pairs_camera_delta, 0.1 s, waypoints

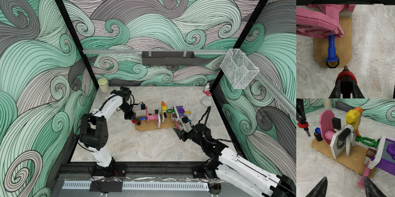R 192 182 776, -56 -26 79, 78 -47 40, 59. L -91 137 833, 39 64 66, 15 66 -73, 20. Camera 861, 0 -65 -76

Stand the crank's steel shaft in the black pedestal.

R: position x=+0 y=+0 z=+0 rotation rx=+0.1 ry=+0.2 rz=+0.2 grip=+1 | L: position x=+3 y=-29 z=+7 rotation rx=+7.9 ry=+0.7 rz=-0.5 grip=-20
